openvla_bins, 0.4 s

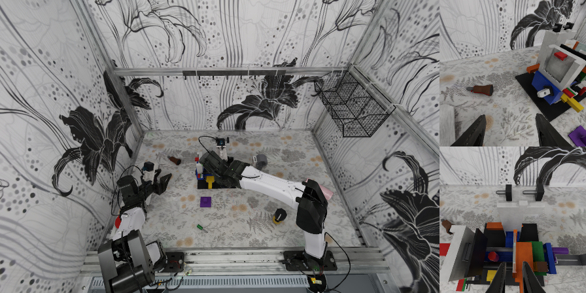R 1 59 837, -5 -26 96, 100 -1 5, 21. L -255 125 849, 45 -47 76, 89 30 -34, 54. Camera 895, -1 -64 -77

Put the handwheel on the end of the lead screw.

150 159 117 106 115 101 56 86 149 122 105 95 93 239
